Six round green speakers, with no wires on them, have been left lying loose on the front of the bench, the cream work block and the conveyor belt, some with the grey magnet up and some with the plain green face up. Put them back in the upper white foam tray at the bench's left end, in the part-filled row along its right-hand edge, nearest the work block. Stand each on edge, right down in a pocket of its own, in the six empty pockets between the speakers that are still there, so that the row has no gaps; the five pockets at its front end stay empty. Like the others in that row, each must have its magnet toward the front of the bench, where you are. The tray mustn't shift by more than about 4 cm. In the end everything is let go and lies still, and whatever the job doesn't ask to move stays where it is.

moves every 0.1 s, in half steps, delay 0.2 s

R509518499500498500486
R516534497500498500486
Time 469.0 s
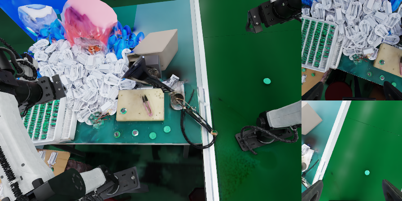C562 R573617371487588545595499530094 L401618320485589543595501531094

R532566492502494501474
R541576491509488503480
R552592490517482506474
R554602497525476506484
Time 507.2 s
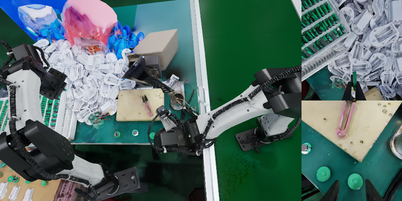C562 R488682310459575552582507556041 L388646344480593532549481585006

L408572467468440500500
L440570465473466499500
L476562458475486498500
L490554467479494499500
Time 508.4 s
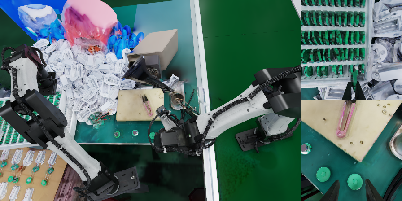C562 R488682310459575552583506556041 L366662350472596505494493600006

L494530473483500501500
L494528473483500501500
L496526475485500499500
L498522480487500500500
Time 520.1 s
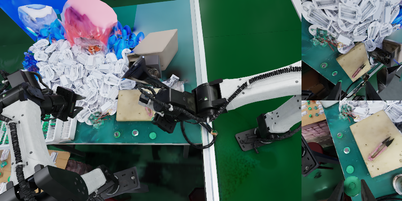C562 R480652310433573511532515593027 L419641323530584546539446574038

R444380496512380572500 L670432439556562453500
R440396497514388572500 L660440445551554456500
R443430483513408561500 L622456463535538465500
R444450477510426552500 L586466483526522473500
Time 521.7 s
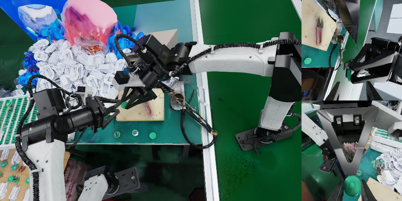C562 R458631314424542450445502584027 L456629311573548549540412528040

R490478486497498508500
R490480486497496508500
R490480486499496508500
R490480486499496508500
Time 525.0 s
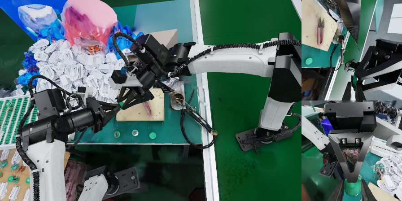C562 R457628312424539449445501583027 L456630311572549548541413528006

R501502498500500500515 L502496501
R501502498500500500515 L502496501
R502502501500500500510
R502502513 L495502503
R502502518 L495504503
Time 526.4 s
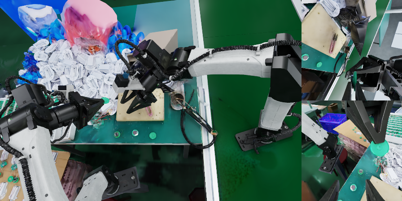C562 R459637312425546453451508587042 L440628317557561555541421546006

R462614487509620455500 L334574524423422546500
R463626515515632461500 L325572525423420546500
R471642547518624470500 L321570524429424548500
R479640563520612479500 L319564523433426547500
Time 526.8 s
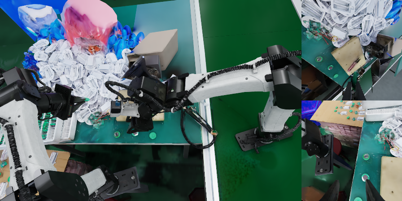C562 R456654301428567482490515598042 L417637325527586543533450580006

R482594566520584496500 L320560519440434547500
R478556554518560508500 L322558516443440544500
R474524540514538515500 L331560506452450536500
R477518524510522514500 L344564498458460530500
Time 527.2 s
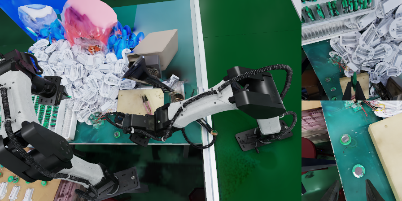C562 R456679304443580516533505594042 L395646334502597524515476596006

R483514513509514511500 L390564482468472521500
R490512509508510507500 L424562476474482514500
R493510508507510504500 L458550473480488510500
R494508506508508503500 L472544476484492509500
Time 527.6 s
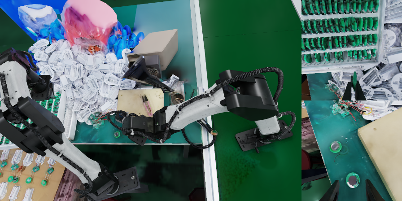C562 R454682308441577525544504589042 L370657341486599507498493600006

R496510505508508503500 L479542476487492508500
R496510505508508503500 L484544473485492506500
R497508503506506502500 L484538473485492506500
R497506501 L484532473485492506500
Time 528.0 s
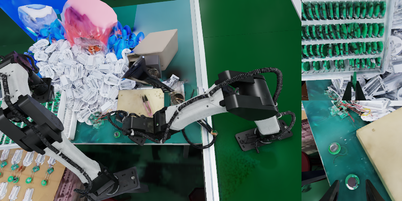C562 R453682309441576527546504589042 L368661341485599505497495600006

L484532471485492506500
L487532470485494506500
L488530468484492505500
L488524468484492505500
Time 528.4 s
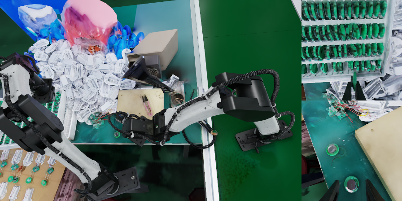C562 R453683309441575530548502588042 L368663342484599506497494600006

L487520470485492506500
L487520470485494506500
L487520470485494506500
L488516473486494504500
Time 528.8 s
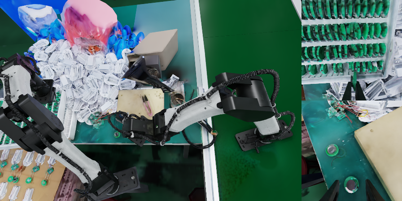C562 R453683310441575531548502588042 L368664341484599505497495600006

L492510480490494503500
L496508488493496502500
L500508494
L501506496
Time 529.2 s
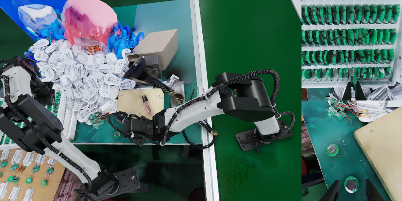C562 R453683310441575531548502588042 L366665339481598500494499600006

L503504499
hold
hold
hold
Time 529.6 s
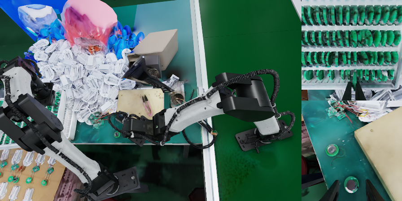C562 R453683310441575531548502588042 L366666338481598499494500600006

L502506501499500497500
L502512501
L502514501497500497500
L502510501
L502506501
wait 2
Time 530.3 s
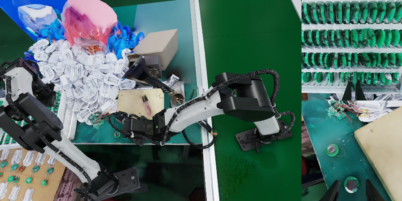C562 R453683310441575531548502588042 L366668338482598497494502600006

hold
R499500496 L506498508506502496500
R498500493 L509496518510502495500
R498504493499500497500 L510496520513502494500
R498508493 L509496522513502492500
R499512496499500496500 L510498520511502491500
R499514497500500494500 L511500518509502492500
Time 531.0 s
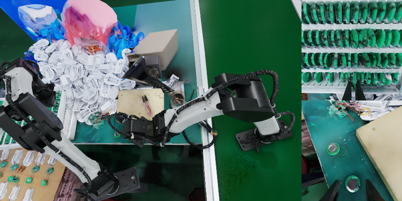C562 R453683309441575530548502588042 L366668338482598497494502600006

R498512499 L511504518509502492500
R498510499499502496500 L511506518509502492500
R496504499 L509508518507502492500
R496498501 L509510516507502492500
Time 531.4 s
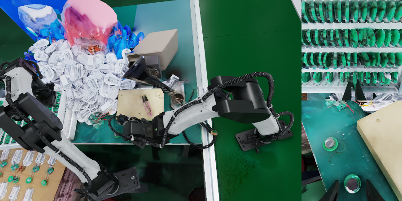C562 R454688308444577530547500588042 L366668338483599498493501600006

R494494500 L508510515506502494500
R496496501 L508504515506502496500
R496494501 L504502512505502497500
R496496501 L504502508503502497500
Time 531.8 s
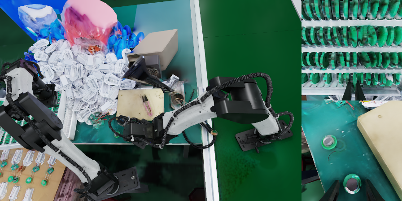C562 R454689308444577530547500588042 L367669338485599498494501600006

R494494500 L501500503500502500500
R496494501 L498500499497500501500
R496494501
R496496501
R496494501 L497496501
R497496501 L499494502
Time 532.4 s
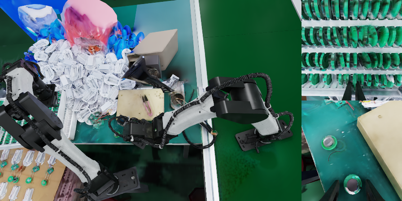C562 R454689308444577530548500588042 L366670338485599497494502600006

L499496502
L499496502
L499496502
L497496501
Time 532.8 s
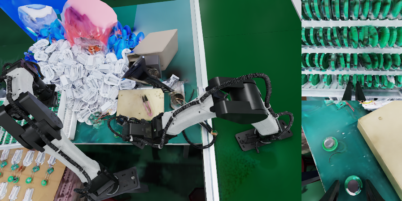C562 R453689308444577530548500588042 L366670338485599497493502600006

L497496501
L497496501
L499496502
L499496502
L497496501
L497496501
L497496501
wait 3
R502502501501500498500 L502500501501502498514
R502504501 L502500501501502498505
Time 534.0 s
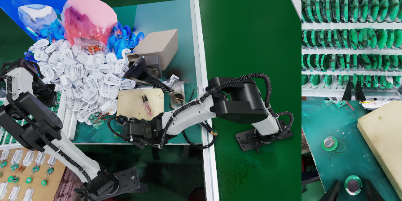C562 R453689308444577530548500588042 L366670338484599497493502600006

R502504501501500496495 L504494501502502501500
R502504501501500498495 L504490499
R500504500501500498493 L503480499506502502500
R502504501501500498495 L503470499507500504500
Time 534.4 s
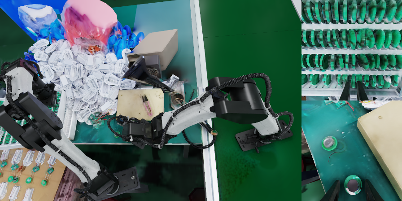C562 R453689308445578530548500588039 L366669339483599497493502600012

R502506501501500498487 L512456496507502504500
R502506501501500498489 L523440493507502504500
R502496501501500498494 L555424481511518504500
R502486501 L589412473518536502500
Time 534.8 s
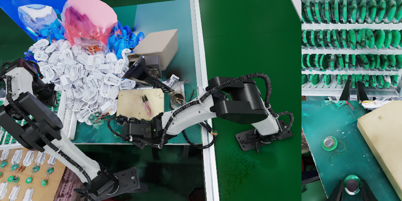C562 R453688308445578530548500588029 L366669339483599497493502600012

R504476501 L624416464528574503500
R506468502 L640426467537606504500
R515450501502500501506 L634444478545628509500
R519430500 L624450496554640516500
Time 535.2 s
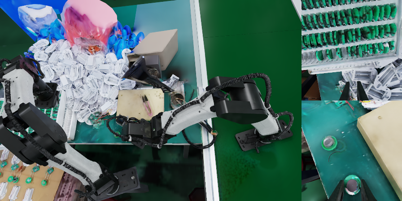C562 R453688308446579530548499588027 L375659334482598504506497600012

R526410498501496504500 L616458506557646524506
R528392499500496506500 L615458509562648529506
R537386496500490506500 L614456511566650537509
R548394495499486502500 L615454509571648541506
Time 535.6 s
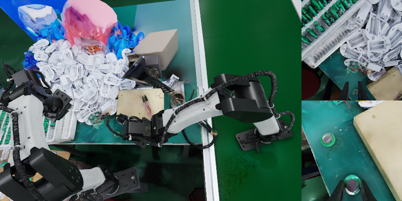C562 R456686308449580530548497588027 L395653324489595530561482578014

R558402492499478497500 L616454508577646547508
R566412493497472495500 L616454506580642550506
R572422493499464491500 L616452501588638553509
R576426494498460489500 L614448499593634555506
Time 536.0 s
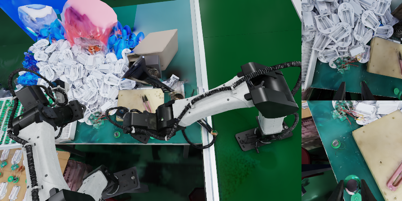C562 R460670308445578529545499589027 L411649322506583555597482516025

R578428501499454491500 L616448493599630557507
R579430504498448493500 L620446488603626556505
R580430502499440497500 L626446484612622557505
R578430499500434500500 L627446480616618556500
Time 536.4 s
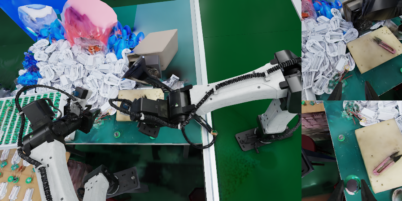C562 R469656307443580518528498596027 L427645320532563571585515449036

R577436498501430504500 L635446474621614554500
R575440498501428509500 L635444470626608551500
R571442497502428513500 L638444467632602547500
R570444494503428516500 L637442464636596542500
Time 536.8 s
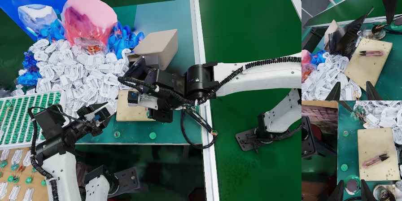C562 R477646311440580506506497600027 L442641318555544571546555430040

R557450488503436516500 L632442467630584534500
R543452485501446517500 L622440470624572525500
R529450482501454517500 L595448481596548516500
R522440486499462521500 L569458496571526507500
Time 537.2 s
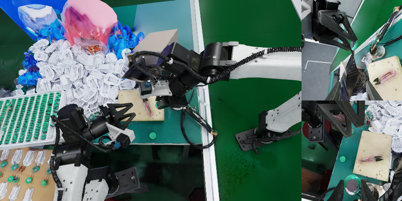C562 R486639316438578491480495598027 L465637314581523554500592461040

R503444480500472519500 L536472506546508503500
R489456471499480516500 L515484505532502500500
R477466467498484512500 L503490503523500499500
R473476468497488509500 L501496498517502499500
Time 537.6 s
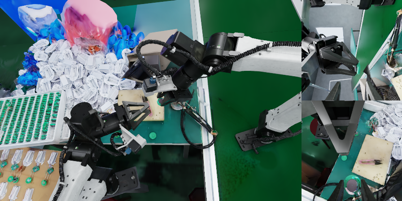C562 R488635316437576482466493594027 L479631311591512541489599496040

R470482471496490507500 L501500496513502500500
R474484476496492507500 L502500494513502500500
R475482481496496507500 L502498494511502499500
R478480484495498509500 L502494494509502499500
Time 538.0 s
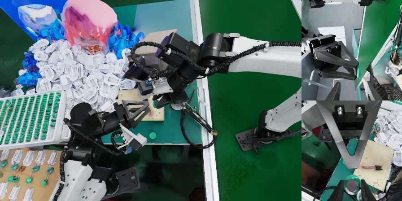C562 R484633313437575479461492592027 L479630312590510543489599501040

R480480485497498509500 L502492494507502498500
R482480490497498508500 L501496496
R484478492499498510500 L501498496
R487478496499498510500 L501498496
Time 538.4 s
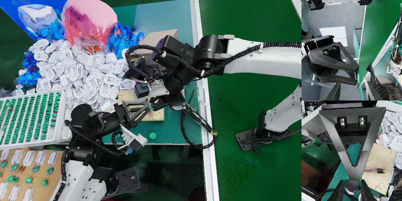C562 R482633311437575478460494592027 L479630313590509543489599504040

R491482495499498508500 L501498496
R491482495499498508500 L501500496
R491482495499498508500
R493484496499498508500
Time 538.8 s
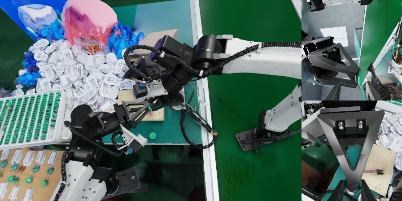C562 R481632311437575478460493592027 L479630312590508543489599505040

R493486496497498508500
R495488496498500506500
R497490495
R500492494
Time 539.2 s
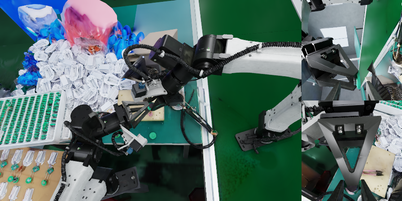C562 R481631311436574478460493591027 L479630312590508543489599505040

R502494494
R503494497
R503494497
R503496499
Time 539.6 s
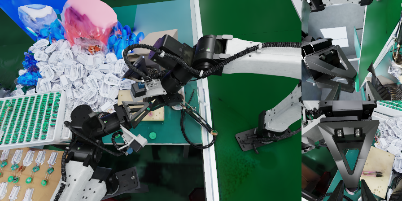C562 R480631311435573478461493592027 L479630312590508542489599505040

R503496499
R503496499
R504496499
R504496499
R503496499
R502498501
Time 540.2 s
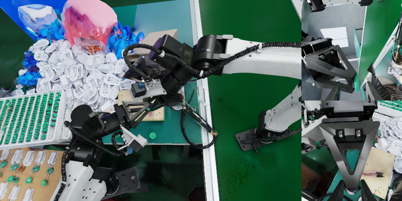C562 R480631311435572477460493592027 L479630312590508542489599505040

hold
hold
L500500500499500502466
L500500500499500502466
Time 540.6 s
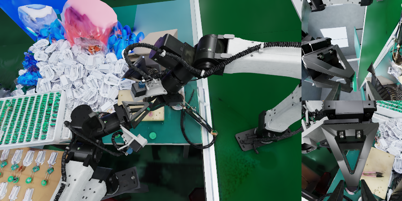C562 R480630311435572478460493592027 L479630312590508542489599505040

L500500500499500502486
hold
hold
hold
